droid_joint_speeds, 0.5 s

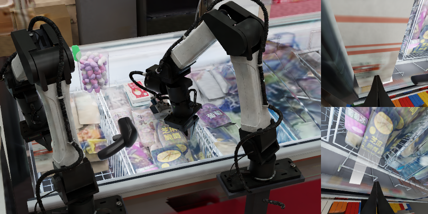R joints 30 106 55 -47 9 -4, 239 -121 411, -3 -20 -98, 58 -80 14, 0. L joints 13 105 59 -46 11 14, 291 268 426, 0 -19 -98, 0 -98 19, 0. Camera -874 312 1351, 78 -25 -58, -30 -95 0

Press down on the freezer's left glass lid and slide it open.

[0.01, -0.02, 0.02, -0.12, 0.00, 0.01, 1.00, 0.00, -0.02, 0.04, -0.04, 0.01, 0.00, 1.00]
